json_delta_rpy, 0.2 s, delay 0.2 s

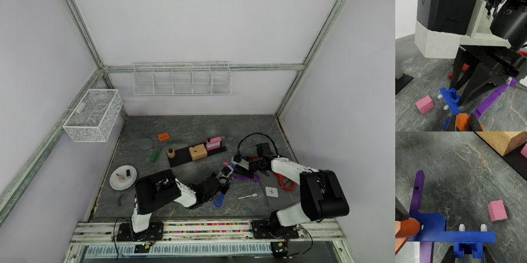R 276 -166 69, 19 68 -71, 96 -27 0, 26. L 230 -117 105, 64 -73 -24, -76 -65 0, 14. Camera -114 58 871, 64 -2 -77, -2 -100 1

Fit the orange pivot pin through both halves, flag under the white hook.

{"right": {"position": {"x": 0.4, "y": -0.7, "z": -0.2}, "rotation": {"roll": -0.2, "pitch": -0.2, "yaw": 0.0}, "grip": 0.15}, "left": {"position": {"x": 0.8, "y": -0.5, "z": 1.9}, "rotation": {"roll": -0.4, "pitch": -0.1, "yaw": 0.2}, "grip": 0.00}}
